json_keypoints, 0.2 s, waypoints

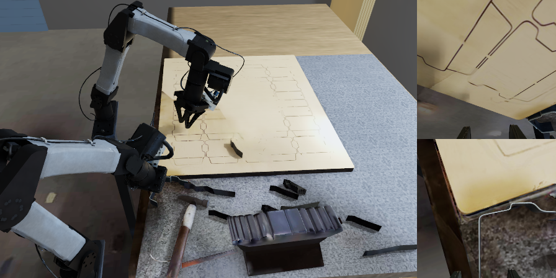R 177 -76 55, 19 44 -88, 92 -40 1, 37. L 285 119 105, -29 -14 -95, 52 -86 -3, 32. Camera 239 -693 759, 11 74 -67, 99 -15 0
{"right": {"points": [153.6, -128.7, 160.2, 150.8, -64.5, 54.8, 203.1, -87.0, 55.1]}, "left": {"points": [319.4, 136.6, 218.7, 298.2, 96.9, 104.4, 271.2, 141.6, 105.8]}}

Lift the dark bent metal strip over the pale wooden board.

{"right": {"points": [150.7, -130.8, 143.1, 145.6, -69.1, 36.5, 197.3, -90.7, 36.3]}, "left": {"points": [319.4, 136.6, 218.7, 298.1, 97.0, 104.5, 271.1, 141.6, 105.9]}}
